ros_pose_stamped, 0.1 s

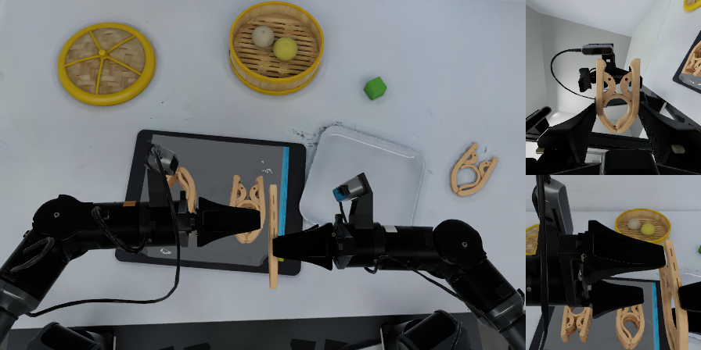R 120 -30 323, 1 100 -3, 22 -3 -97, 68. L 150 15 339, 3 -100 -5, 24 6 -97, 99. Camera 3 26 901, 34 -6 -94, -3 -100 5
right_pose: {position: {x: 0.1197, y: -0.0296, z: 0.3231}, orientation: {x: -0.715, y: -0.077, z: -0.079, w: 0.691}}
right_gripper: {position: 0.0682}
left_pose: {position: {x: 0.1499, y: 0.0148, z: 0.3393}, orientation: {x: 0.076, y: 0.721, z: -0.682, w: 0.094}}
left_gripper: {position: 0.0991}

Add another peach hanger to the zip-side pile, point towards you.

right_pose: {position: {x: 0.1150, y: -0.0299, z: 0.3356}, orientation: {x: -0.699, y: -0.089, z: -0.087, w: 0.705}}
right_gripper: {position: 0.0617}
left_pose: {position: {x: 0.1503, y: 0.0120, z: 0.3470}, orientation: {x: 0.083, y: 0.714, z: -0.689, w: 0.096}}
left_gripper: {position: 0.0998}
